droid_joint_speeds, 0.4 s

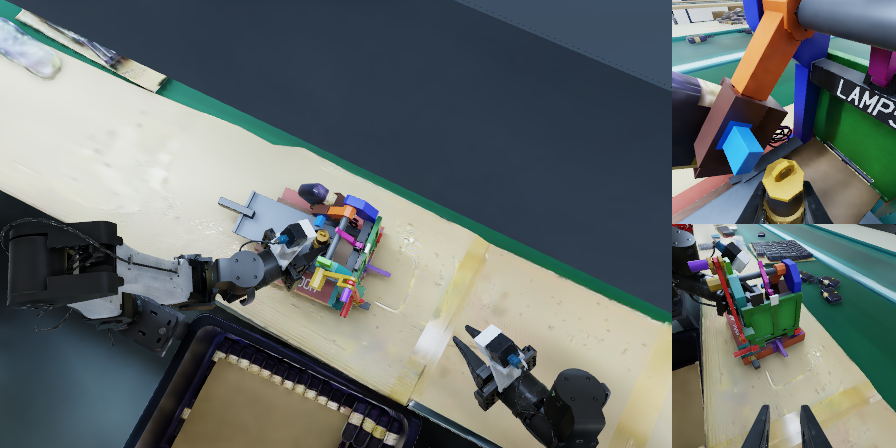R joints 27 49 33 -14 -35 -19, 209 -170 203, 37 84 -41, 91 -41 0, 23. L joints -56 92 19 54 -22 -8, 266 109 90, 81 -51 -30, -53 -85 1, 27. Camera 64 -26 1053, 24 12 -96, 45 -89 0

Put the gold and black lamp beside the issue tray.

[0.00, 0.00, 0.00, 0.00, 0.00, 0.00, 0.75, -0.01, 0.07, -0.02, 0.13, -0.03, 0.01, 1.00]
